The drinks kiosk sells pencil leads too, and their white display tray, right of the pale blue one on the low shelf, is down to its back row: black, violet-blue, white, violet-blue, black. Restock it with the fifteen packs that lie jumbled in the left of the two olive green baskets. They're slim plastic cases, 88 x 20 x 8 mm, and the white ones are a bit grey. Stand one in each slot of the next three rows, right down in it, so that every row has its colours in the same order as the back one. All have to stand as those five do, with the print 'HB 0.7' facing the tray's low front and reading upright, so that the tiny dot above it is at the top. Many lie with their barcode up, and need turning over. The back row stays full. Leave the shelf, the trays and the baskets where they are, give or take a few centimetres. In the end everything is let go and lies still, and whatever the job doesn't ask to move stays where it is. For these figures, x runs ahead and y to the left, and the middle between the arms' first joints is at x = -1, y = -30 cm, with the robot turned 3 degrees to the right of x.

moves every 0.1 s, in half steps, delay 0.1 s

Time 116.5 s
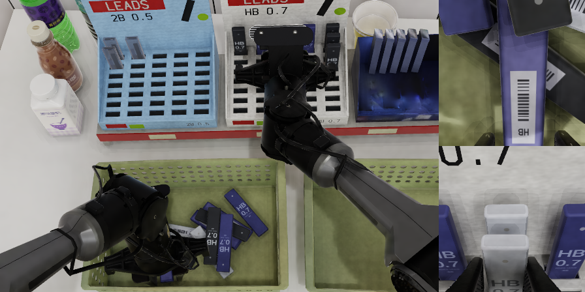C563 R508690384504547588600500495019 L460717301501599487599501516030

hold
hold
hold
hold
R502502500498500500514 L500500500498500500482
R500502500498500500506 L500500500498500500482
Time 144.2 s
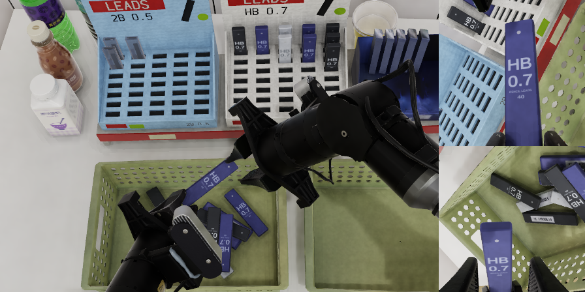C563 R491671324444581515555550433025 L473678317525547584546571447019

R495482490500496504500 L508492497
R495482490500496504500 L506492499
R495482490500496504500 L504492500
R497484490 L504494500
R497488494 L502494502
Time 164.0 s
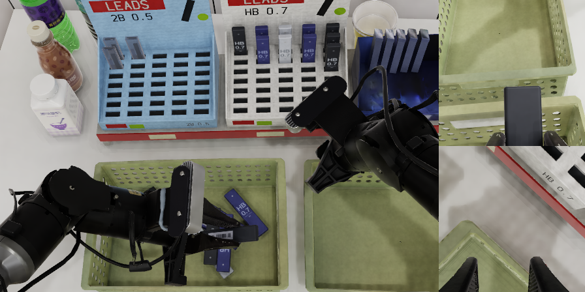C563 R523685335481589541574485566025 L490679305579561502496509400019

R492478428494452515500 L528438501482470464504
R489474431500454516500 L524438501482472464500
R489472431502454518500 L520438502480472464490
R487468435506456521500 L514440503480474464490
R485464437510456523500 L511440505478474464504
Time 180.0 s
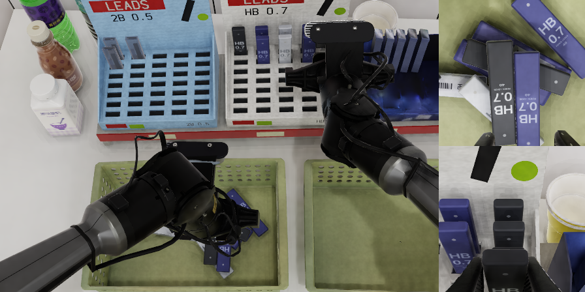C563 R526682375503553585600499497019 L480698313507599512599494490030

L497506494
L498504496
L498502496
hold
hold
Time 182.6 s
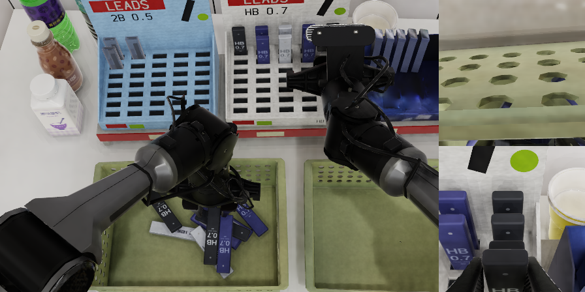C563 R526684375502553585600500497019 L477715326493600495599506492030

R502510500 L505496491
R502508498 L508496497
R502506498 L508494501
R502504500 L506496501
R500504500 L506496501
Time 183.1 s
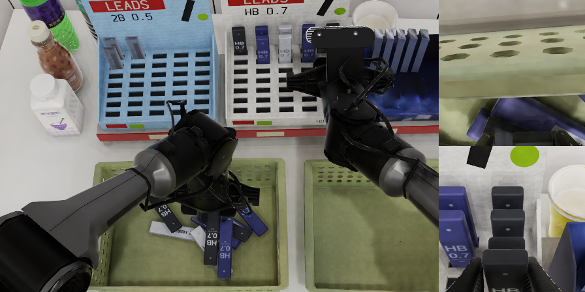C563 R526685375502553585600500497019 L477715324493600495599506492030

L506496501
L506496501
L504496502
hold
hold
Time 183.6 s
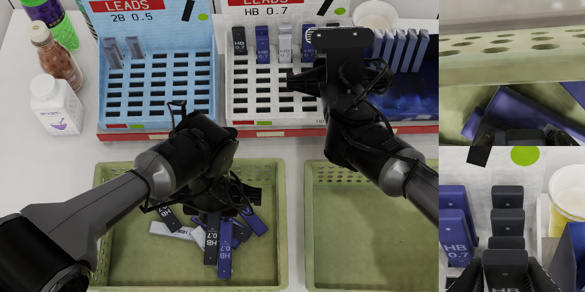C563 R526685375502553585600500497019 L478714324494600496600505492030

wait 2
R500508500
R500514500
R500514500
R498514500
R498514500
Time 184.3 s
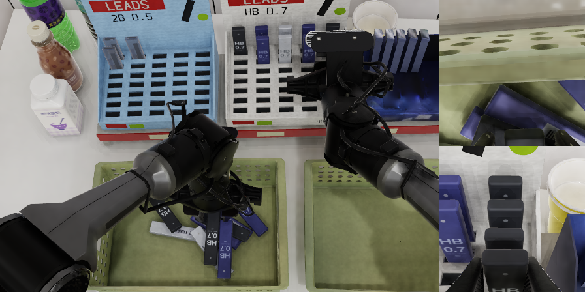C563 R527687375503553585600499497019 L478714324494600496600505492030

R498514500
R498512500
R498510500
R498506500
hold
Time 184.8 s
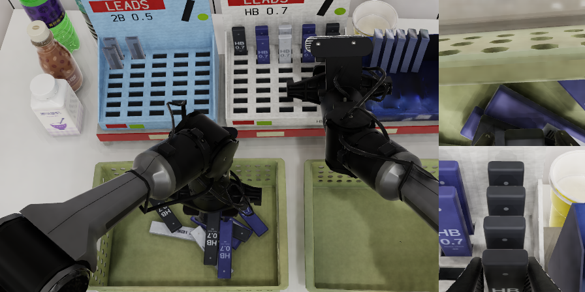C563 R527690375503553585600499497019 L478714324494600496600505492030

hold
hold
R500500500500500500514 L500500500498500500482
R500500500500500500506 L500500500498500500482
L500500500498500500491
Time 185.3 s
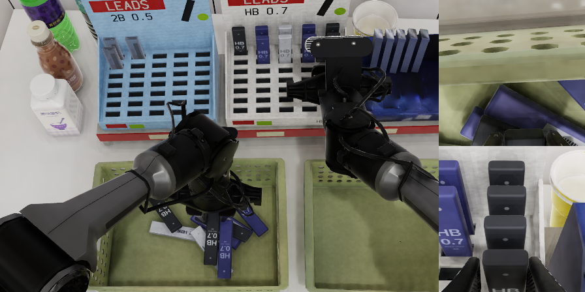C563 R526690375503553585600500497025 L478714324494600496600505492020

L500500502500500500493
L500500502500500500493
L500500502500500500493
hold
R499494492
R499486486
R497476474 L500486502502500498490
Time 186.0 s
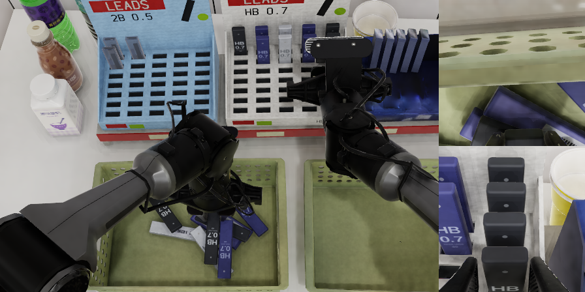C563 R527691375503553585600499497025 L478714325495600497600505492019

R497460468 L500472502506500495490
R495448456 L500444502513498491504
R499444450 L500422502518498484500
R502456460 L498434498515498486490
R497454456502504502500 L487452495520502498490
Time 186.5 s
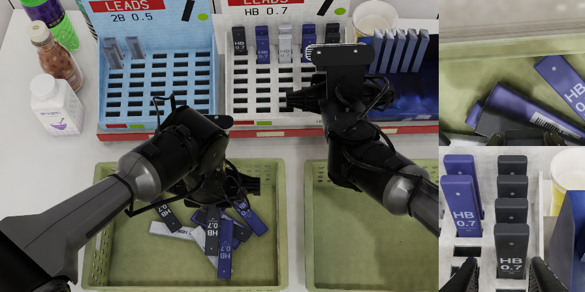C563 R525685368501553585600500498025 L479705326501600505600499493019

R495450450502504504500 L475464493527504509504
R486444445503504510500 L469472495534506519500
R480438446504504516500 L470478505539508524490
R476438448502504520500 L477482512541510524490
R476440448502506520500 L482484516541510524504
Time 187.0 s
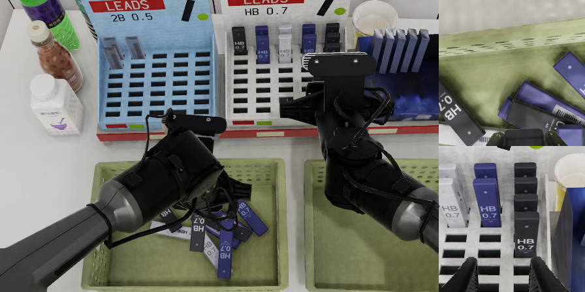C563 R522676359499552586600505498025 L475698326493597524599510489019

R474442448500506522500 L490480517542512520500
R474444446501506524500 L494474519544514517490
R474444446499506524500 L504470518544516515490
R474442444499504526500 L510466519543518511504
R476444444499504526500 L520462516543522508500
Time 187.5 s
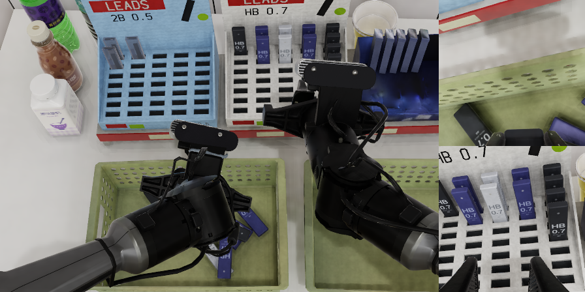C563 R516666349493551586598519497025 L474693329484584552595528485019

R476440442499504528500 L526460513543524506490
R478442442497504528500 L535458506543526504490
R480444440495502527500 L541458504542526500504
R481444438495502527500 L546456497540528496500
R483444437495502527500 L552456493538530494490
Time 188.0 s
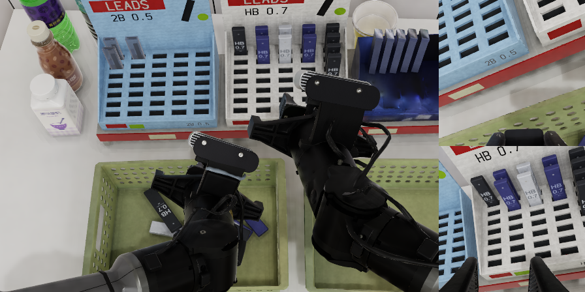C563 R510656338485551585593536496025 L480685331492565576590536478019

R483446435493502529500 L557454484538532494490
R485446435491500529500 L558454480535534492504
R487448433491500527500 L539468484528548535500
R489450431491498527500 L519484490522558578490
R491452431489498527500 L506494495522564614490
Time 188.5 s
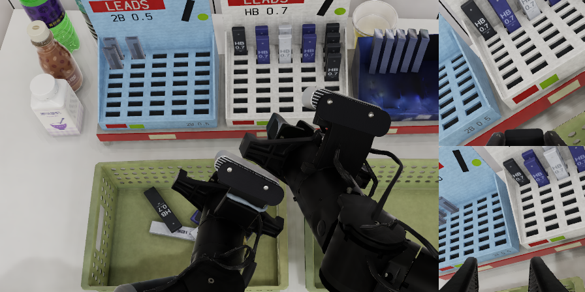C563 R506648326476551582586551494025 L490678329511547587580548464019

R493452430487498528500 L502500496521566626504
R496454428487496526500 L500500496522566628500
R498456428487496526500 L500500496522566628490
R500458428485494526500 L500500496522566628490
R501460430485494526500 L500500496522568630504
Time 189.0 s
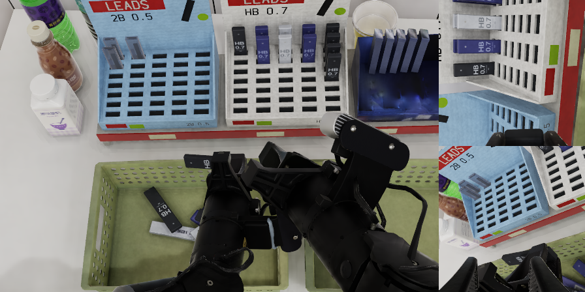C563 R504640312465553577576564491025 L491677329512546588496589454019

R497492472483504510500 L500500496519566627500
R494522515483514494500 L500500496519564623490
R493532527487512487500 L500500498515546589490
R494550539484514482500 L498500498515544585504
R495556547482516480500 L498500498516546591500
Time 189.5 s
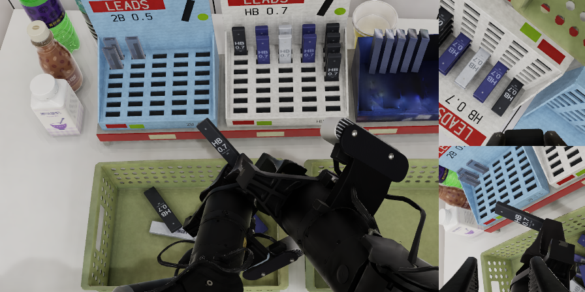C563 R502640310466559574574565482025 L491678329512546588419556482019

R496548541486514481500 L500500498513542581490
R498550538486512483500 L500498498512540579490
R500546536488510485500 L500498498512538571504
R500542534489508487500 L500498498511536567500
R501536528489508489500 L500498498510530557490
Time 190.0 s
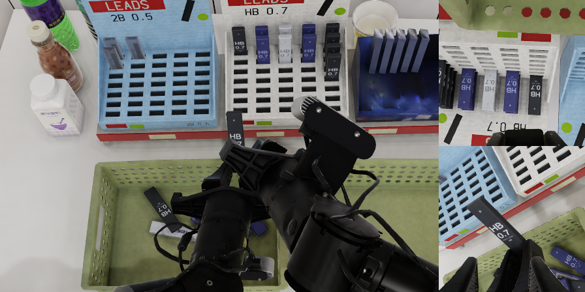C563 R501651319480568571578554470025 L491678329513546588401505512019

R500528522491506493500 L500498498508526553490
R500522518493504495500 L500498498507524548504
R499518514495502494500 L500498498507522544500
R499516512 L498498498506518536490
R499514510 L500498498506516534490
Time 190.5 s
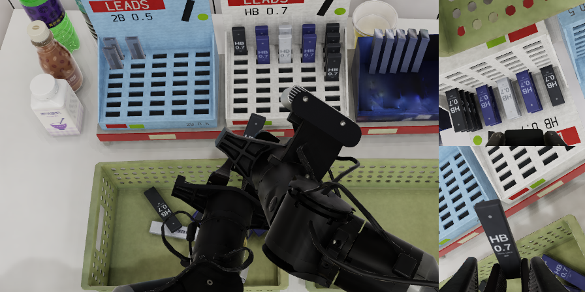C563 R500657324486572568579549465025 L491678329513546588409470529019

R499512512498502496500 L500498498505516532504
R497512512 L500498498505516532500
R497510510 L500498498505512526490
R499504506 L500498498504508516490
R498498502 L500498498503504508504
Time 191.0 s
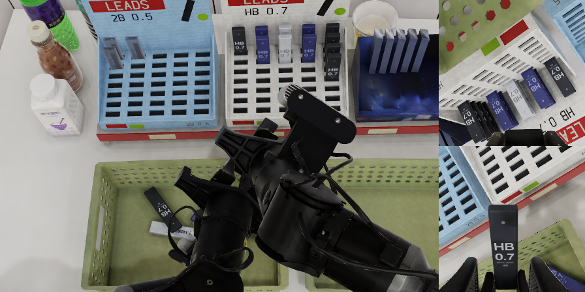C563 R501660326489573568580547463025 L491678329513546588420453536019

R496498500
R496498500 L498500498500502502490
R496498500
R496498500 L498498498502500502504
hold
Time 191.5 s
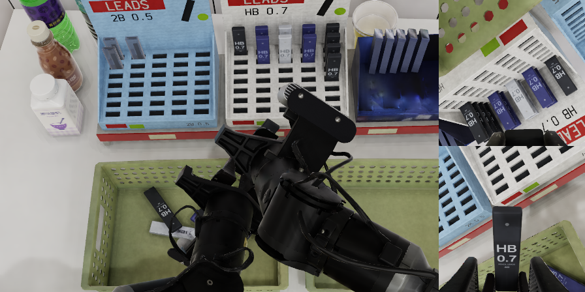C563 R500660326488573568580547463025 L491678329513546588421451537019

L498500498500500502490
hold
L496500502500500502504
R501514514496500502510
R505524524494502503510 L496500500500498500490
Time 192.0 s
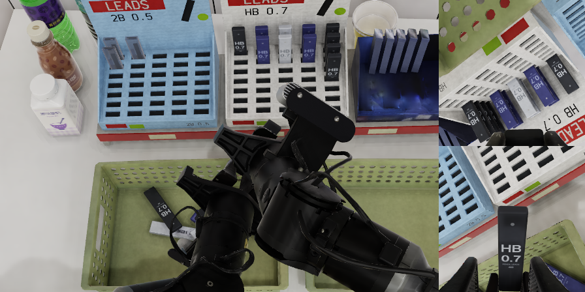C563 R500660326488573568580547463027 L491677328513546588421451538019

R505530528494502505505
R504522518 L498500500500498500504
R501520514 L498502500
R499520512 L500502500500500500490
R499522512
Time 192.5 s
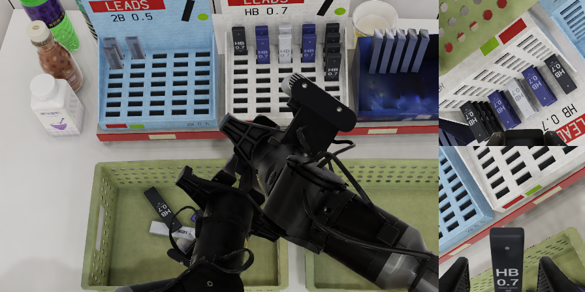C563 R501663331486574566578549461034 L491677328513546588421451537019

R501520508 L500502500500500500504
R501518508
R501518508 L500500500500500500490
R503518508
R503518506 L500500500500500500504
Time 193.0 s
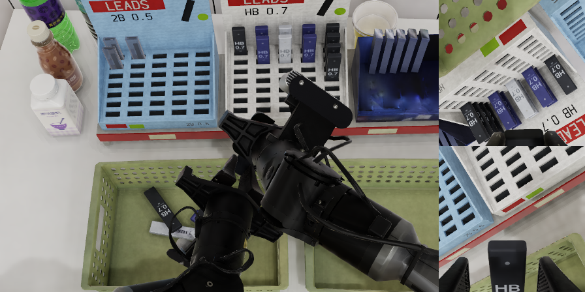C563 R500666333486574566578549461034 L491677328513546588421451537019

R503516506
R502512502 L500500500500500500490
R502510500
R502508500 L500500500500500500504
R502508498
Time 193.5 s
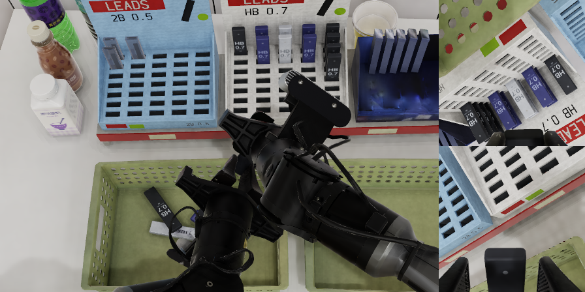C563 R500667334486574566578549461034 L491677328513546588421451537019

R502508498 L500500500500500500490
R502506498
L500500500500500500504
hold
L500500500500500500490
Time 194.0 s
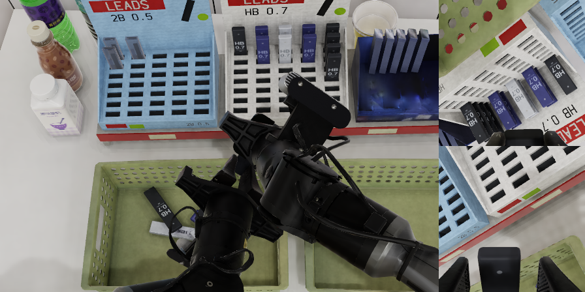C563 R500668334487574566579548461034 L491677328513546588421451537019

hold
R500500500500500500477 L500500500500500500504
R500500500500500500477
R500500500500500500489 L500500500500500500490
R504500500498502498493
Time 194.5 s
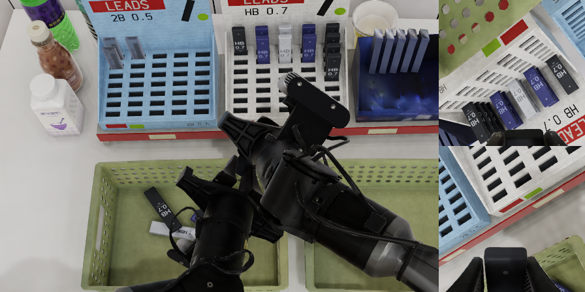C563 R500668334486574566579549462019 L491678328513546588422450538019

R504500500498502498493 L498498502500500500504
R504500500500502500493
L500498502500500498490
hold
L502500500500500498504
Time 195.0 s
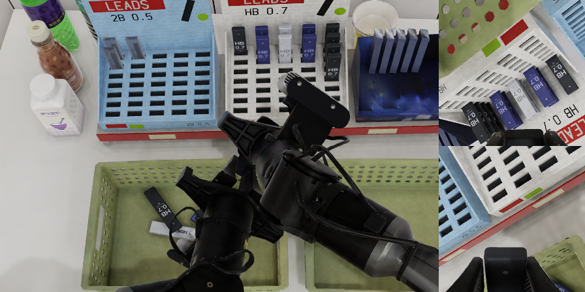C563 R500668334486574566579548462019 L491678328513546588422450538019

hold
L502500500500500500514
L502500500500500500511
L502500500500500500506
hold
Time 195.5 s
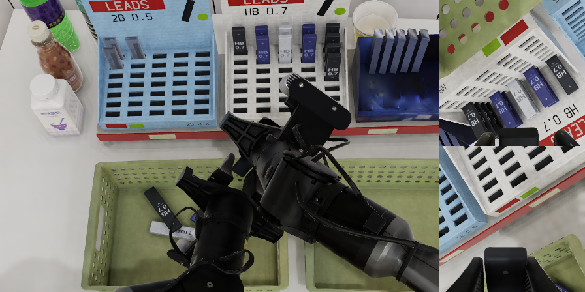C563 R500669334487575565578548460019 L491678328513546588422450538030

R498496502
R498496502
R498496502 L498488480500502502500
L496478462502502504500
L473476453493492495500
L451484453485480488500
L436498467476472482500
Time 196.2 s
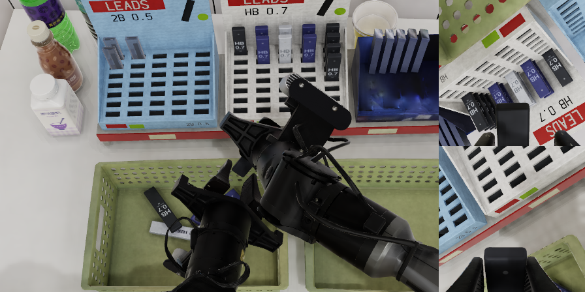C563 R500669334487575565578548460019 L489674323513546588419453536030

L433508475470470481500
L436514481470470479500
L440516482469470477500
L446512482469472475500
L450512479469472473500
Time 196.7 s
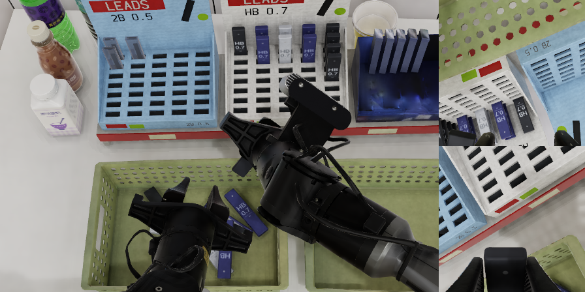C563 R500669334487575565578548460019 L477674319504561579407473525030

L455510475469472473500
L461508470469474471500
L466506465469476471500
L472504463469476469500
L478502460471478469500
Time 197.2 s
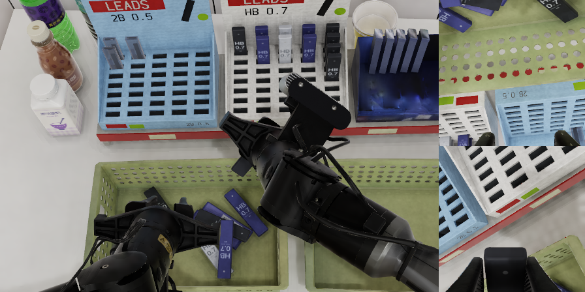C563 R500669334487574566578548461019 L467675314503575566400496508030

L481500458470478467500
R502506516507498489490 L487498455470480465500
R501512532514496480490 L491494455470480463500
R501518544519496472490 L497490452472482463500
R499522548523494469490 L501486452472484463500
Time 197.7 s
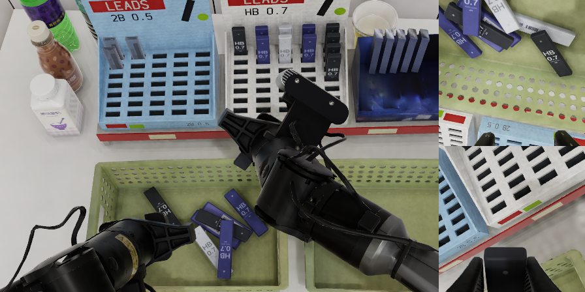C563 R501669337491572569581546464019 L463675305512585551402520490030

R495520547523494469490 L504490465473450451500
R493516547523494469490 L506494481472414441500
R489514543523494469490 L507496491469386433500
R486514540523492471490 L506498497469376433500
R482512536523492471490 L506498497467374431500
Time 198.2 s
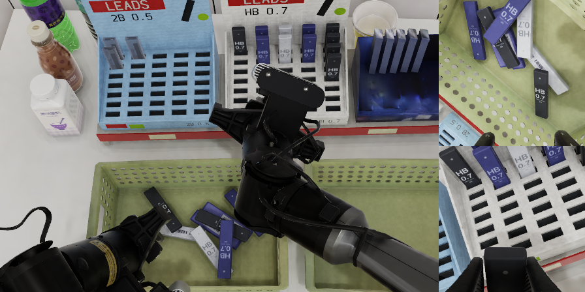C563 R501672348502560580592531475019 L462673301519588544431544442030

R478512535523490471490 L506500497467374431500
R473510533523490471490 L506500497467374433500
R471510529523488471490 L506500497469374433500
R469510527525486473490 L504500498469374433500
R467510526523486473490 L504500498469374433500
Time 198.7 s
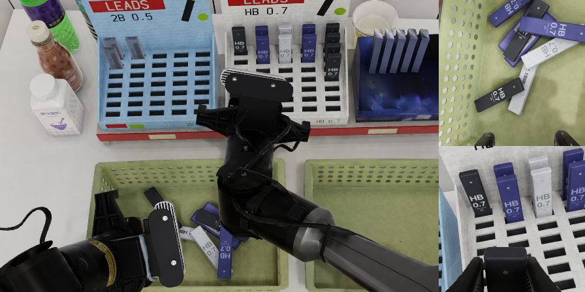C563 R497674356506545589598514486019 L463673301519588544525538411030

R467514528522488478490 L504500498471384437500
R469516529518490480490 L504500498474400446500
R473514527514492484490 L504500498479420456500
R484508518509494491490 L506500497487446469500
R494506517504498496490 L506500497489456475500
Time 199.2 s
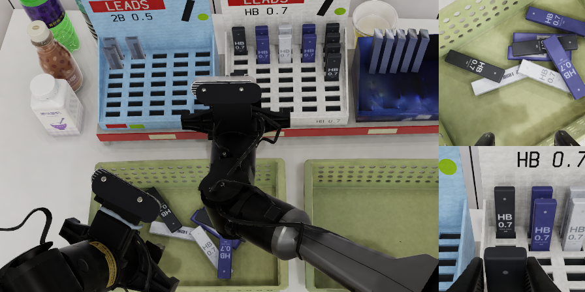C563 R490677362503532595600500497019 L462673301520588543587504452030

R500506516 L506500497490460477500
R504508520 L504500500490460477500
R506512519 L504500500490462479500
R504512518 L504500500490462479500
R504512516 L506500499490462479500
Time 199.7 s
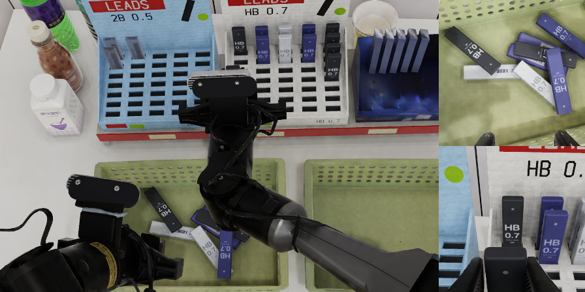C563 R489677365502531595600499498019 L462673301520588543597488479030

R503512512 L506500499492472483500
R505512508 L506500499495484490500
R502510502 L506500499497494494500
R502508500 L506500499
R504508500 L506500499
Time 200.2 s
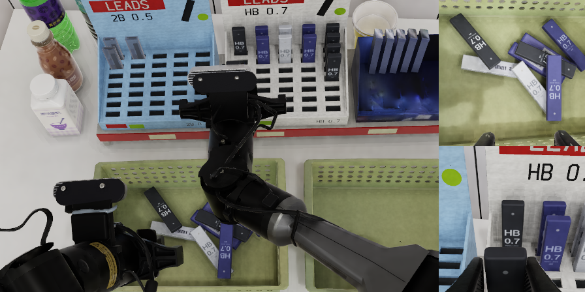C563 R489678367502530595600499499019 L462673301520588543598481494030

R504510500 L506500497
R504508500 L506500499
R504506500 L506500499
R504504500 L504498500
L504498502
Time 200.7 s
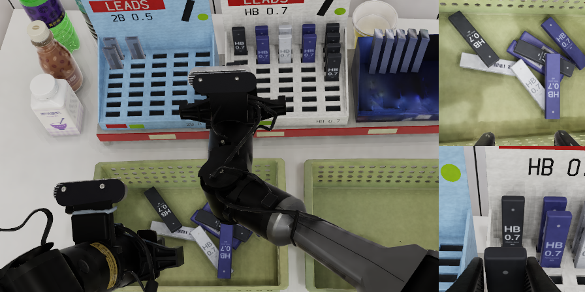C563 R489679367502531595600499498019 L463673300520588543598480495030

hold
hold
hold
hold
hold
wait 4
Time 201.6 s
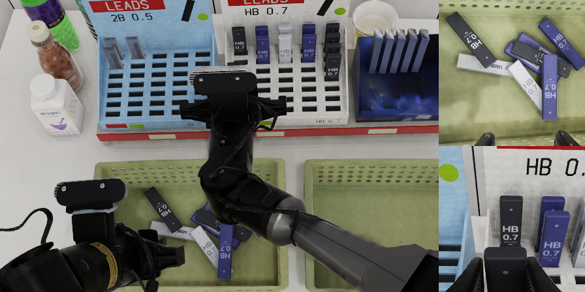C563 R490679367502531595600499498019 L463673300521588543598479494030

R501498528502502500490
R503494552
R507492564500502502490
R505492544
R496492535
R489492531
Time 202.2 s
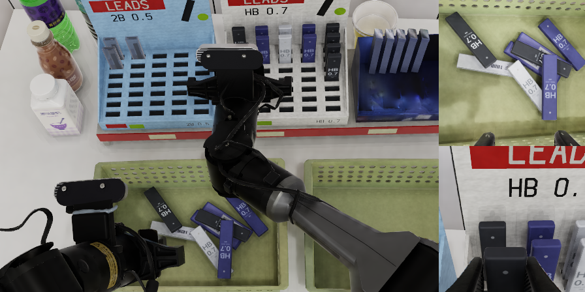C563 R493679376507531595600499493019 L463673300521588543598479494030

R485494532
R487494528
R490494521
R490492517
R488492515
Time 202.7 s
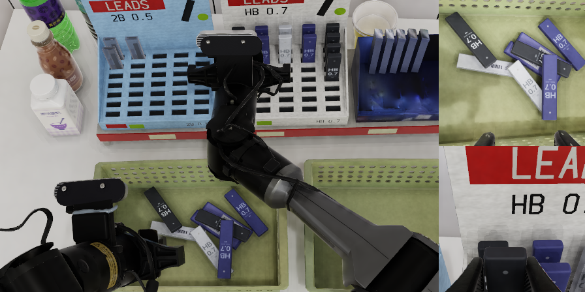C563 R493680382507532595600499493019 L463673300521588543598479494030

R488492517502494502490
R488494515
R489494511
R489494509
R486494505502494502490
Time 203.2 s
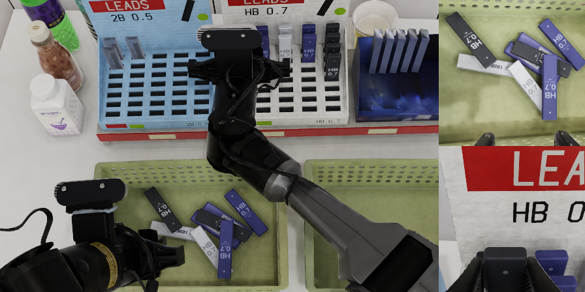C563 R493680384507532595600499493019 L463673300521588543598479494030

R486494503502494502490
R486492501502494504490
R488490501502494504490
R488490501502496504490
R488490501502496502490
R488490501502496502490
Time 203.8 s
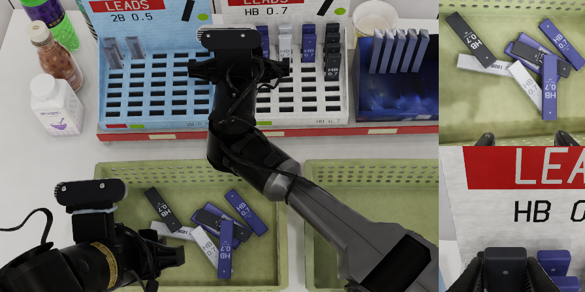C563 R492681385507532595600499493019 L463673300521588543598479494030

R490492501
R492494501
R494498501
hold
hold
